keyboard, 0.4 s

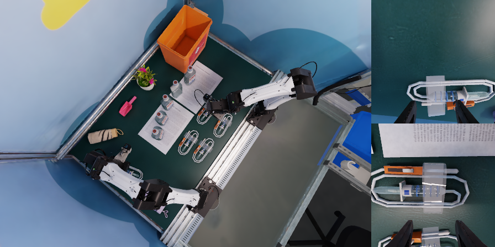R 179 889 236, -15 98 13, 62 -1 78, 51. L -344 889 -75, -2 100 -9, 93 -1 -37, 51. Camera 941, 0 98 18, 100 0 0

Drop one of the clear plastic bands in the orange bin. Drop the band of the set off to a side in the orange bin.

R> a3 f17 w1 x1 L> a1 f16 s3 x1
